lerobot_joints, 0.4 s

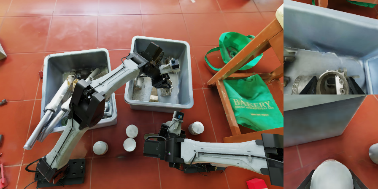R joints 79 80 35 -53 40 104, 138 -174 60, 60 -23 -76, -37 -93 -1, 56. L joints -44 148 130 -40 41 33, 355 -189 88, -17 -75 -64, -98 8 16, 54. Camera 40 -2 719, 38 -7 -92, -8 -100 5
{"right_j1.pos": 78.7, "right_j2.pos": 80.0, "right_j3.pos": 34.8, "right_j4.pos": -52.8, "right_j5.pos": 39.9, "right_j6.pos": 103.6, "right_grip.pos": 59, "left_j1.pos": -44.2, "left_j2.pos": 147.5, "left_j3.pos": 130.1, "left_j4.pos": -40.5, "left_j5.pos": 41.0, "left_j6.pos": 33.5, "left_grip.pos": 57}

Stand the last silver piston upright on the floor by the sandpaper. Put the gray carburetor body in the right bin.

{"right_j1.pos": 78.4, "right_j2.pos": 82.1, "right_j3.pos": 33.3, "right_j4.pos": -49.5, "right_j5.pos": 37.4, "right_j6.pos": 101.8, "right_grip.pos": 17, "left_j1.pos": -44.3, "left_j2.pos": 150.1, "left_j3.pos": 132.6, "left_j4.pos": -42.3, "left_j5.pos": 45.5, "left_j6.pos": 34.3, "left_grip.pos": 14}
